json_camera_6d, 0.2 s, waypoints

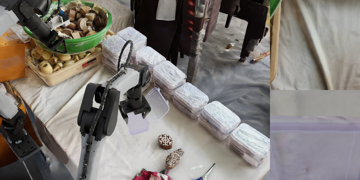R -1 116 1098, 2 73 69, 93 -26 25, 71. L -309 -174 1086, 34 43 84, 70 48 -53, 93. Camera 917, 0 -73 -68
{"right": {"position": [-0.001, 0.116, 1.098], "rotation": [-0.367, -0.633, 0.682, 0.930, -0.265, 0.255], "gripper": 0.071}, "left": {"position": [-0.309, -0.174, 1.086], "rotation": [0.631, -0.763, 0.138, 0.698, 0.482, -0.529], "gripper": 0.093}}

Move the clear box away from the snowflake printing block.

{"right": {"position": [-0.031, 0.110, 1.119], "rotation": [-0.567, -0.552, 0.611, 0.823, -0.391, 0.412], "gripper": 0.077}, "left": {"position": [-0.309, -0.174, 1.086], "rotation": [0.631, -0.763, 0.138, 0.698, 0.482, -0.530], "gripper": 0.093}}
